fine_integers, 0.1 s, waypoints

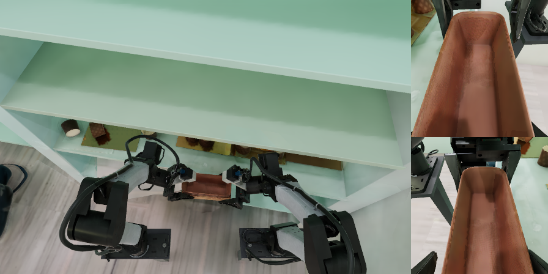R 175 -53 75, 6 89 -46, 100 -8 -4, 91. L 188 55 56, -8 -84 -54, -100 8 2, 74. Camera -84 20 917, 48 -2 -88, 0 -100 2
17512,-5344,7521,-16354,-14707,-9580,9105,18820,5542,5622,15432,-16496,8205,7404

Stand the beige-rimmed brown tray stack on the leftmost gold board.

17984,-5849,6732,-17036,-14848,-9483,9164,18790,5216,6354,15130,-16291,8559,6930
